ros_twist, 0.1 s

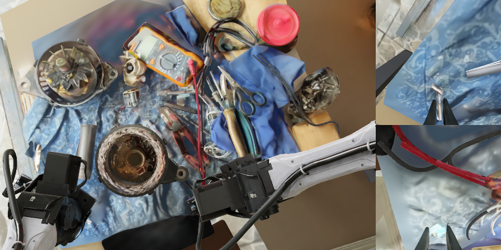R 83 -49 18, 10 -2 -99, 99 -9 10, 19. L 181 267 13, -1 0 -100, 49 -87 -1, 7. Camera 85 69 1036, 15 -8 -99, -47 -88 0

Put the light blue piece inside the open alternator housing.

right_twist: {linear: {x: 0.001, y: 0.004, z: 0.024}, angular: {x: 0.06, y: 0.01, z: -0.05}}
right_gripper: {position: 0.007}
left_twist: {linear: {x: 0.013, y: -0.017, z: 0.038}, angular: {x: -0.03, y: -0.04, z: -0.06}}
left_gripper: {position: 0.003}
